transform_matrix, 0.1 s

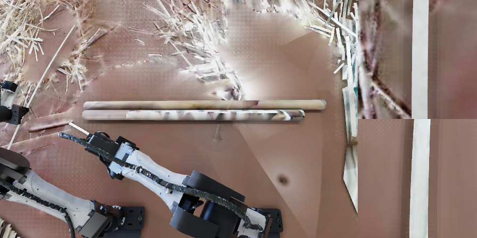R 222 238 26, 20 41 -89, 90 -43 0, 10. L 382 627 34, 47 1 -88, -21 -97 -12, 8. Camera 137 -8 713, 29 3 -96, 1 -100 -3
right matrix: 0.386 0.901 0.197 0.222 0.803 -0.433 0.410 0.238 0.455 0.000 -0.891 0.026; gripper: 0.010
left matrix: 0.859 -0.208 0.468 0.382 -0.242 -0.970 0.013 0.627 0.452 -0.124 -0.883 0.034; gripper: 0.008

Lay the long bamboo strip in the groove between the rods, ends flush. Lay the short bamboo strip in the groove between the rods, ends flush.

right matrix: 0.335 0.923 0.189 0.237 0.810 -0.385 0.443 0.231 0.481 0.005 -0.876 0.084; gripper: 0.004
left matrix: 0.842 -0.239 0.484 0.384 -0.284 -0.959 0.020 0.615 0.459 -0.155 -0.875 0.086; gripper: 0.002
